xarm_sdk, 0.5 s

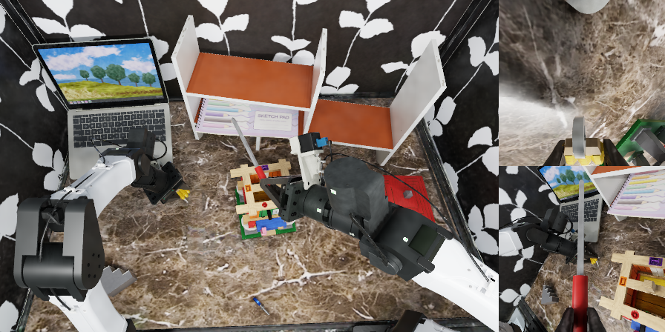R 271 -7 307, 57 70 -43, 41 -70 -58, 13. L 382 212 45, 13 -43 -90, 55 -72 42, 32. Camera 22 40 818, 49 -2 -87, -3 -100 1
right.set_servo_cartesian([270.8, -6.7, 306.6, -126.9, -43.6, -12.0])
right.set_gripper_position(111)
left.set_servo_cartesian([381.6, 211.7, 44.5, 154.7, 8.1, 33.9])
left.set_gripper_position(285)

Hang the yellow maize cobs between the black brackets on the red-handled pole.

right.set_servo_cartesian([270.9, -6.7, 306.7, -126.9, -43.6, -12.1])
right.set_gripper_position(0)
left.set_servo_cartesian([384.8, 159.5, 84.2, 138.0, -22.6, -0.3])
left.set_gripper_position(163)
